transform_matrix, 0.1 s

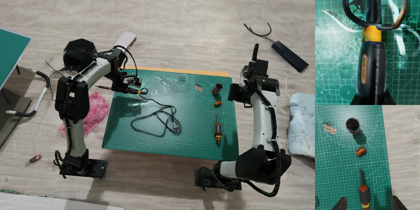R 316 -350 216, 39 -5 -92, -13 -99 0, 54. L 396 167 67, 3 -25 -97, -100 2 -4, 25. Camera -133 -30 942, 46 2 -89, 8 -100 2
right matrix: 0.912 -0.132 0.389 0.316 -0.122 -0.991 -0.049 -0.350 0.393 -0.003 -0.920 0.216; gripper: 0.054
left matrix: -0.031 -0.999 0.029 0.396 -0.968 0.023 -0.249 0.167 0.248 -0.036 -0.968 0.067; gripper: 0.025

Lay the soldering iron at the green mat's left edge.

right matrix: 0.911 -0.130 0.391 0.316 -0.121 -0.991 -0.049 -0.350 0.394 -0.002 -0.919 0.216
left matrix: -0.330 -0.941 -0.072 0.398 -0.895 0.336 -0.292 0.182 0.300 -0.032 -0.954 0.073; gripper: 0.000
